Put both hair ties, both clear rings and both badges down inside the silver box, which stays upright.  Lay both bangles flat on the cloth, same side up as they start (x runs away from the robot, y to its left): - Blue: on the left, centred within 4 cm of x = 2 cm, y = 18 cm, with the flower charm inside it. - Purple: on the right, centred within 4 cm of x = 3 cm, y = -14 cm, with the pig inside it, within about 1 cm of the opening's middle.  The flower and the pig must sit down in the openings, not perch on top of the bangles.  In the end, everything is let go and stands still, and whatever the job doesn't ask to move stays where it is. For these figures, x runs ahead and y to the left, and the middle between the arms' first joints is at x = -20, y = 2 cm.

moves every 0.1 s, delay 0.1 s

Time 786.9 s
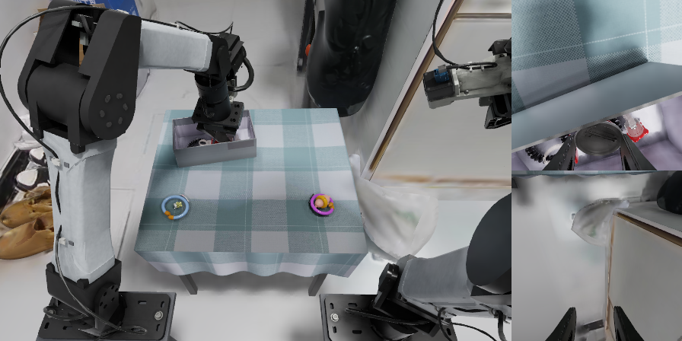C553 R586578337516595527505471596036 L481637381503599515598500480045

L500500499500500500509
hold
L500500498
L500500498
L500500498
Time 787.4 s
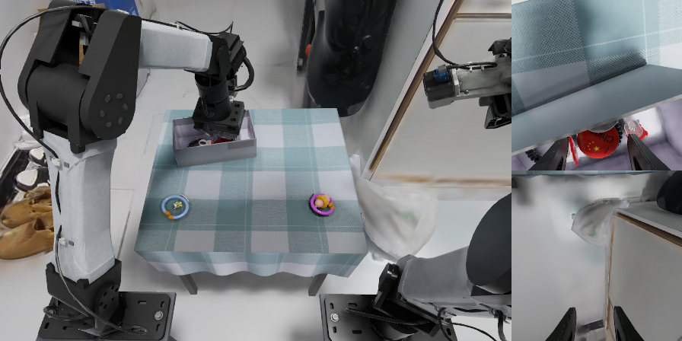C553 R586578337516595527505471596036 L481637381503599515598500480056

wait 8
L502487502502500499500
L503475505504500498500
L503456506505500498500
L504436509506500498500
L503421509508500497500
L500417507509500496500
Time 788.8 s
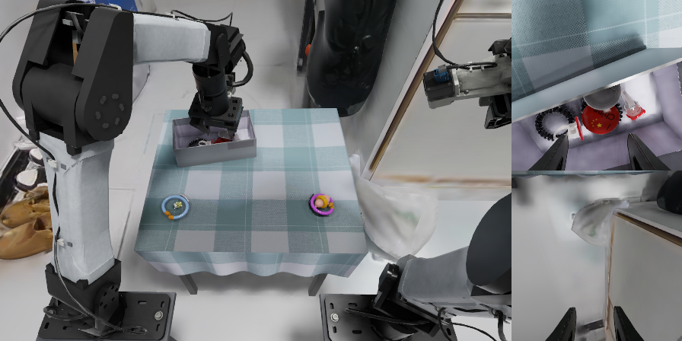C553 R586578337516595527505471596036 L480630379501599511598501480056

L489429491507500497500
L481440479506500498500
L480455478504500498500
L483470481
L488483486
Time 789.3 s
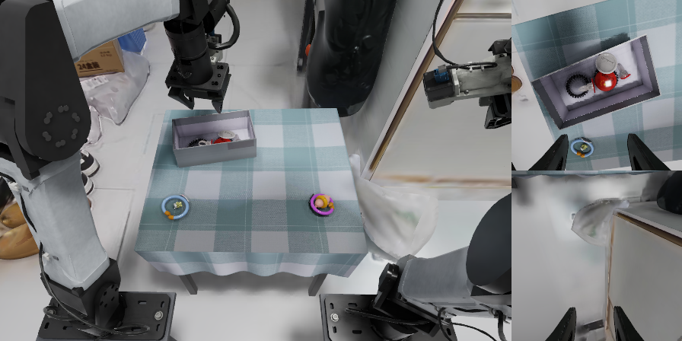C553 R586578337516595527505471596036 L475607373503599516598500481056

L490489487
L492488489500501500500
L493486490
L494486491
L493487492
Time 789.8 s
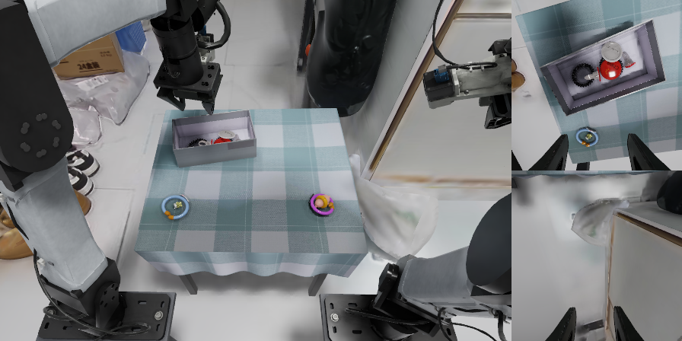C553 R586578337516595527505471596036 L472604369502599514598501480056

L493487492
L494488492
L496490494
L497491496
L497492497
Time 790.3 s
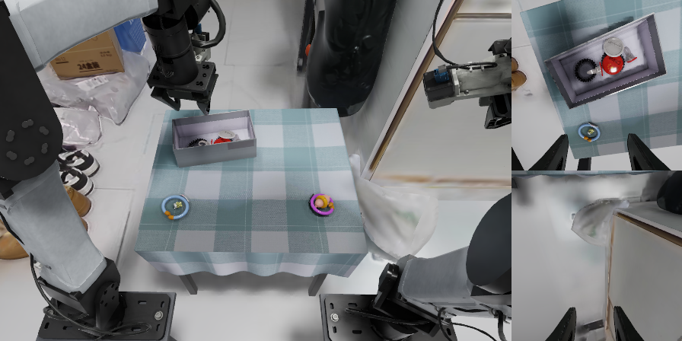C553 R586578337516595527505471596036 L470603366502599515598501480056

L497492497
L498492497
L498492497
L498492497
L498492497
L498492497
L498492497
L498492497
L499493498
L499496499
hold
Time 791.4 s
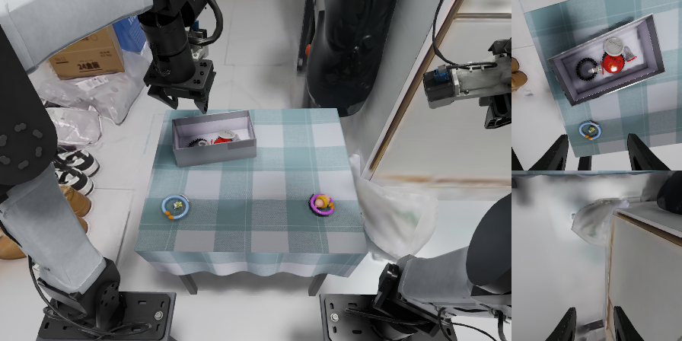C553 R586578337516595527505471596036 L469601366502599516598501480056

hold
hold
hold
hold
hold
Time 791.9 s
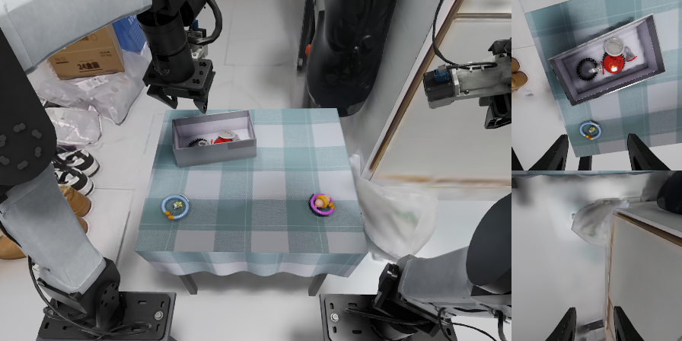C553 R586578337516595527505471596036 L469601366502599516598501480056

hold
hold
hold
hold
hold
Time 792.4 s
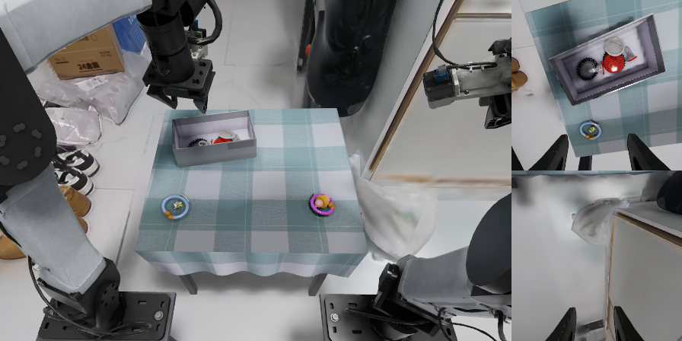C553 R586578337516595527505471596036 L469601366502599516598501480056

hold
hold
hold
hold
hold
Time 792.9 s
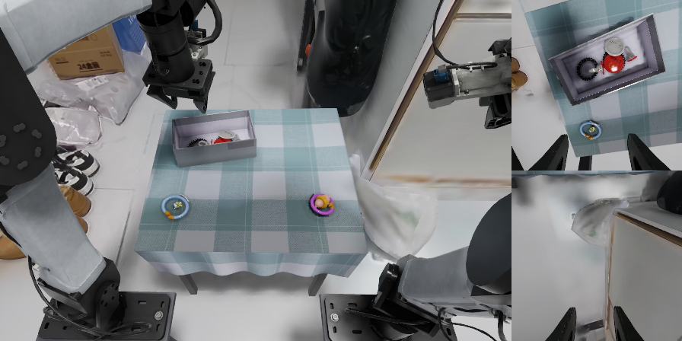C553 R586578337516595527505471596036 L469601366502599516598501480056

done
